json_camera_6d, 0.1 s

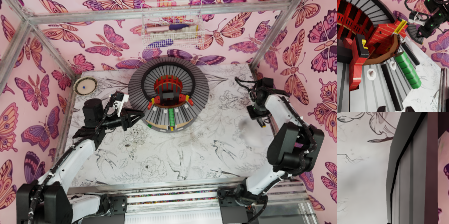R 454 16 852, 36 33 87, 91 -30 -27, 4. L -116 8 711, 89 -24 38, 44 38 -81, 16. Camera 869, -1 -44 -90
{"right": {"position": [0.454, 0.016, 0.852], "rotation": [-0.177, -0.893, 0.413, 0.915, -0.304, -0.266], "gripper": 0.004}, "left": {"position": [-0.116, 0.008, 0.711], "rotation": [-0.051, -0.896, -0.442, 0.443, 0.376, -0.814], "gripper": 0.016}}

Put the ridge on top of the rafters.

{"right": {"position": [0.413, 0.014, 0.832], "rotation": [-0.369, -0.893, 0.257, 0.900, -0.412, -0.142], "gripper": 0.000}, "left": {"position": [-0.104, 0.052, 0.680], "rotation": [0.025, -0.930, -0.367, 0.367, 0.350, -0.862], "gripper": 0.023}}
